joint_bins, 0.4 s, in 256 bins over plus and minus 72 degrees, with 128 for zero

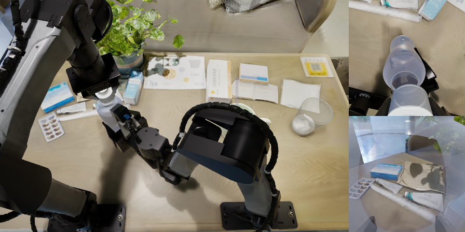R joints 63 116 36 74 19 2, 257 165 101, 71 70 -10, 70 -71 0, 63. L joints -15 87 94 -92 0 -39, 255 161 234, 9 -3 -100, 40 -91 6, 40. Camera -81 3 723, 48 -1 -88, -2 -100 1

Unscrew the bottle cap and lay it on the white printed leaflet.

128 128 128 128 128 128 62 128 128 128 128 128 128 0
